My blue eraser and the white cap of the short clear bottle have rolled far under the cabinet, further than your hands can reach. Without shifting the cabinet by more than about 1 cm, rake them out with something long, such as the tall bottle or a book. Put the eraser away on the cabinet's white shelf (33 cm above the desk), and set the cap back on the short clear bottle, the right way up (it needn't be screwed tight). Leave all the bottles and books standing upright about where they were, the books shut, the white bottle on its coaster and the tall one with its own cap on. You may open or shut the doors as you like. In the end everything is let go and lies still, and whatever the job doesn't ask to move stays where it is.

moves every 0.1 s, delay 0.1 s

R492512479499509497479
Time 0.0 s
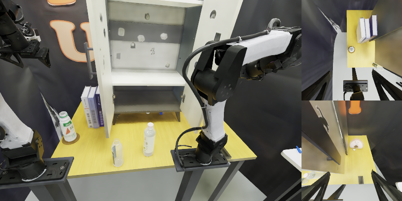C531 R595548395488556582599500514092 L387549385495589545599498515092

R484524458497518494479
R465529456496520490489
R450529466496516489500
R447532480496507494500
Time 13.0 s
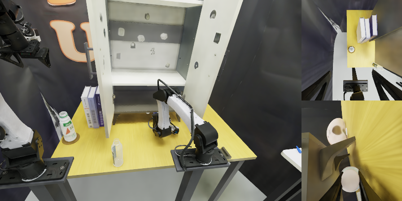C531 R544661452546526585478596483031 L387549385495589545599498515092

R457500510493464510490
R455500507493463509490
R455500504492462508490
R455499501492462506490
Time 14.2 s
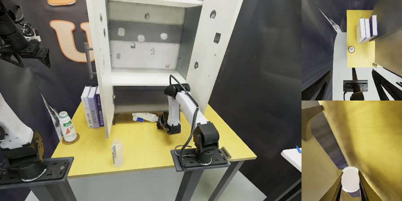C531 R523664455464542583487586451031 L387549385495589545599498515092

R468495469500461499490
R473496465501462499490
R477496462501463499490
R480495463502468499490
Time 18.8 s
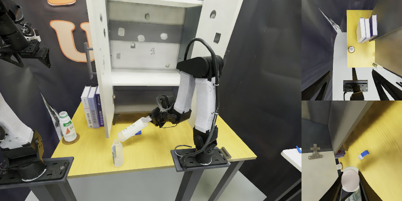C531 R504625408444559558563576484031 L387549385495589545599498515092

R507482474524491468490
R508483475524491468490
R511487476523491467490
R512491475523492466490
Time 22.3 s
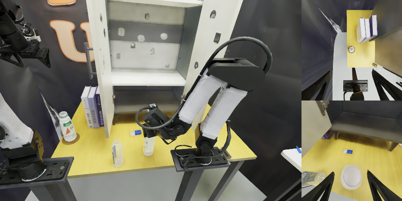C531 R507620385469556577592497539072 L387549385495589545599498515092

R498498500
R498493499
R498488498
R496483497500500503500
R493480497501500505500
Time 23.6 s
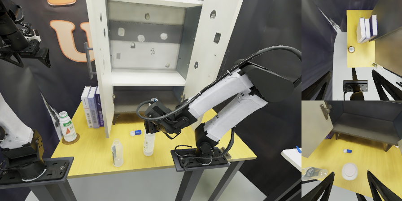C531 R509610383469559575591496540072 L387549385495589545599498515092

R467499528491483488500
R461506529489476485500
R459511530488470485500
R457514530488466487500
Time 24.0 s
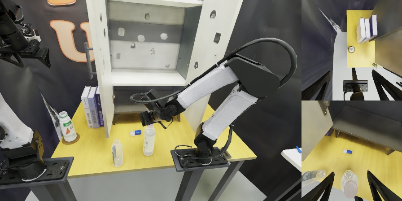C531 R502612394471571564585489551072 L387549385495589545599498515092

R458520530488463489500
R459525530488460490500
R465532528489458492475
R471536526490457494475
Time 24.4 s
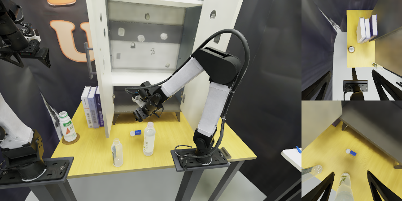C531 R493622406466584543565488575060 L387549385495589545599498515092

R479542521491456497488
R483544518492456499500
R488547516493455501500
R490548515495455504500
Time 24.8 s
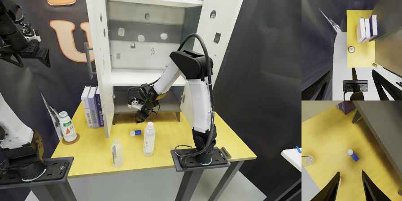C531 R491638414461590517533496594048 L387549385495589545599498515092

R492545514497458506500
R493541512498461508500
R493532510500467509500
R493525509501472509500
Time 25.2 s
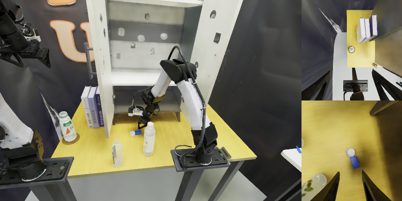C531 R491654418457590497499503600048 L387549385495589545599498515092

R493514504501481508500
R493506502501488507500
R493502500500493505500
R494501501499495504500
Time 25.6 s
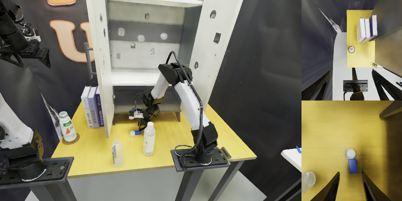C531 R491656419454589492485501599048 L387549385495589545599498515092

R495502501499497504500
R496503501499497503500
R498503499498498502500
R499501501
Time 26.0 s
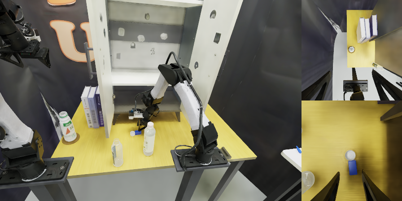C531 R490657419453588490482501598048 L387549385495589545599498515092

hold
hold
hold
hold
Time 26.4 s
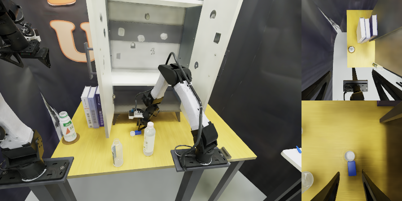C531 R489657420452587489481501598048 L387549385495589545599498515092

R499511500500501500500
R498521501500502500500
R498526500
R498523500
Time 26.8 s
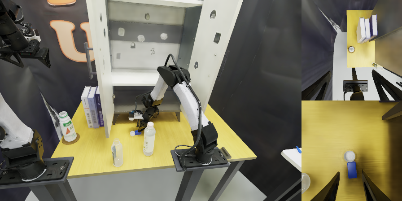C531 R490663419452587489481502598048 L387549385495589545599498515092

R497516502
R496511503
R497506503
R497502502
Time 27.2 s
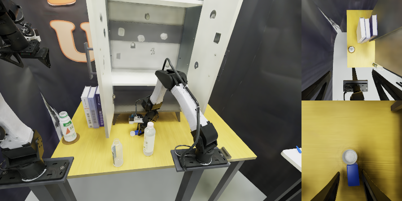C531 R490667419452587488481503598048 L387549385495589545599498515092

R497500502
R497499502
R497499502
R497499502
R498500501
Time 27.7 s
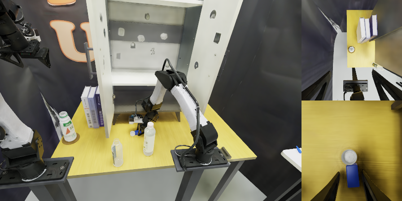C531 R489668420452587489482502598048 L387549385495589545599498515092

hold
hold
hold
hold
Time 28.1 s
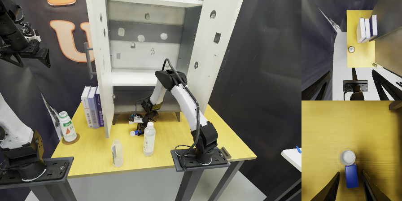C531 R489667420452587490483502599048 L387549385495589545599498515092

R501500500501501499460
R501500500501501499460
R502501499500500499475
R502501497499500499477
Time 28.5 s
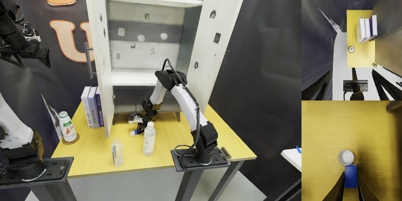C531 R489667421451587491484501599024 L387549385495589545599498515092

R501501497499500500477
R501501497499500500477
R501475494499501499490
R501449492498503498490
R496425496499507497490
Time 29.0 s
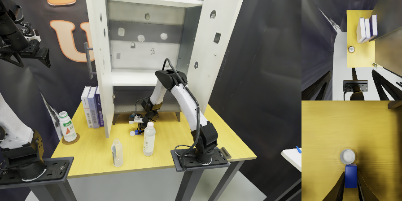C531 R492665417455588486485508599024 L387549385495589545599498515092

R486408509503511498490
R485407514503515497490
R487412514502517496490
R487413521504518497490
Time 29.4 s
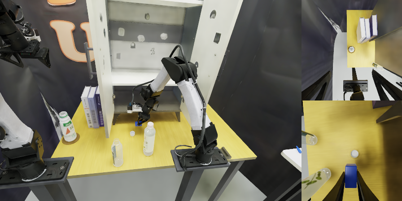C531 R490639416460591489497511599024 L387549385495589545599498515092

R486410525505519499490
R486407527506520500490
R487406527507520501490
R488407528507521501490
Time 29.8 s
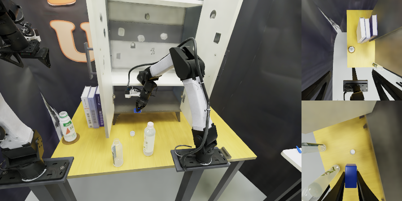C531 R487615421464593495516511598024 L387549385495589545599498515092

R490407530508521502490
R491411535509522503490
R492415537509523504490
R493435545509524504490
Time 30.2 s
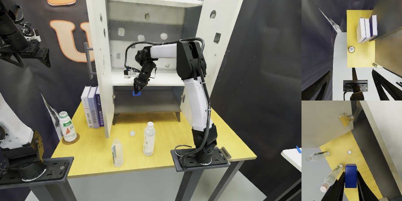C531 R484587430464593507536506593024 L387549385495589545599498515092

R495459551507524504490
R498485556505523503490
R501496560505523503490
R504501554506521504490
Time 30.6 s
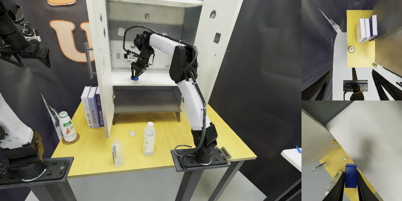C531 R480577446463590521554503584024 L387549385495589545599498515092

R504502545506517504490
R504505530505511503490
R503510521504507502490
R505513512502504500490
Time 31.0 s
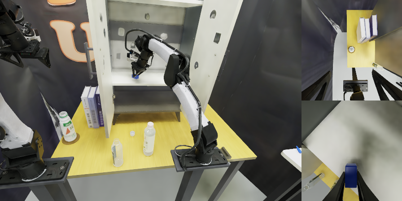C531 R479583458463588530565501576024 L387549385495589545599498515092

R508506505501503500490
R507498504
R508498504
R508498504
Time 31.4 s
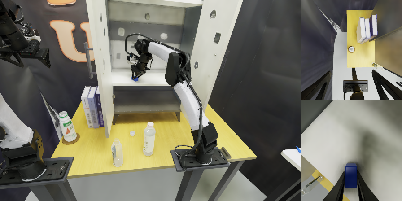C531 R479585458463588530565501576024 L387549385495589545599498515092

R508498503
R508498504
R508498503
R507498503
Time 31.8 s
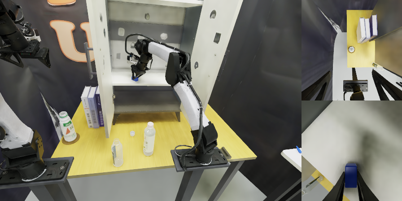C531 R479585458462587530565502576024 L387549385495589545599498515092

R507498503
R506498503
R506498503
R505498502
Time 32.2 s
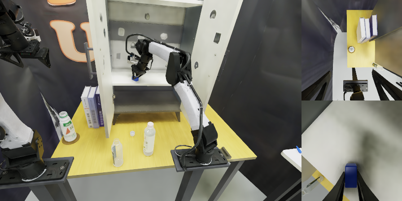C531 R480585459462587531566502575024 L387549385495589545599498515092

R502498500
R500498499
R500498499
R499498499
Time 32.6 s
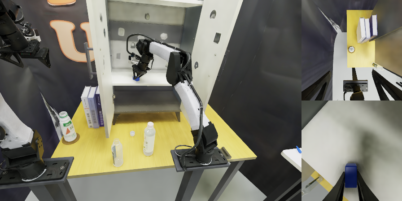C531 R481585459463588531567501575024 L387549385495589545599498515092

R499498499
R499498499
R498498499
R498498499
R498498499
R498498499
R498498499500500500523
R498498499500500500523
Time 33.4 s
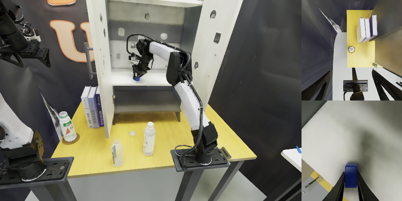C531 R481585459464588531567501574026 L387549385495589545599498515092

R498498500501499500519
R494496502502499502500
R494496502501499503500
R495496502
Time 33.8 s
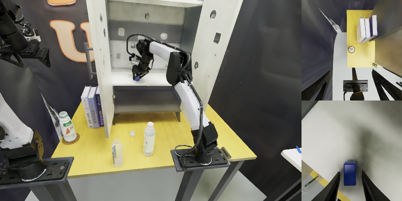C531 R483585459466589531567500574046 L387549385495589545599498515092

R500480497
R505466491
R505470487499497501500
R501489488497496501500
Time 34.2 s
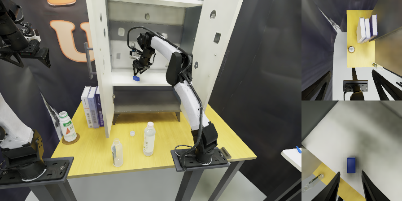C531 R484571456463586535567499574046 L387549385495589545599498515092

R499513480492493499500
R497519473491491499500
R498519463491488500500
R499509457494487502500
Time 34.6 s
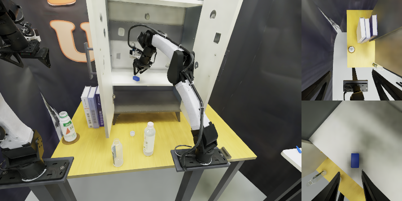C531 R485577451463589526564504577046 L387549385495589545599498515092

R497507453496486505508
R496512451497485506508
R496521456496486506500
R497526461495487505500
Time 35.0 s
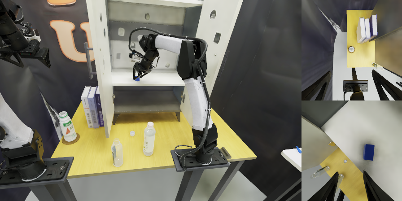C531 R485579439455587521555508583054 L387549385495589545599498515092

R497529468496489505500
R498529472497489505500
R498528475497490505500
R498528477498490505500
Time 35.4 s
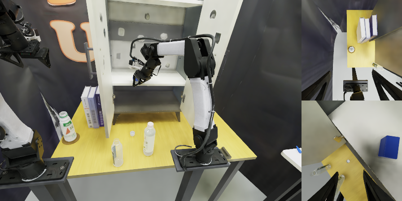C531 R484587433449584517548511587054 L387549385495589545599498515092

R499530480498490506500
R500532481498490506500
R501533481498491506500
R502533482499491506500
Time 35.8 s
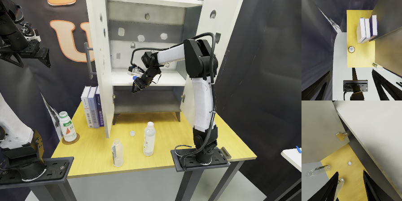C531 R482595431443581515541513590054 L387549385495589545599498515092

R504534483499492506500
R504534484499492506500
R505536484499492506500
R505540484498492506500
